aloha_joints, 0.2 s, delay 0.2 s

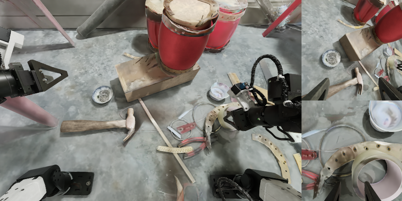R joints -8 67 40 -48 -15 -26, 227 -297 83, 29 23 -93, 36 -92 -11, 37. L joints 12 58 64 -55 37 -4, 270 266 272, 64 -47 -61, -16 -85 50, 77. Camera 55 0 562, 45 1 -89, 2 -100 -1
[0.213, 1.019, 1.109, -0.955, 0.641, -0.062, 0.82, -0.145, 1.161, 0.702, -0.846, -0.268, -0.458, 0.40]

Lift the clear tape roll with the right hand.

[0.213, 1.019, 1.109, -0.955, 0.641, -0.062, 0.82, -0.129, 1.240, 0.664, -0.754, -0.266, -0.441, 0.41]
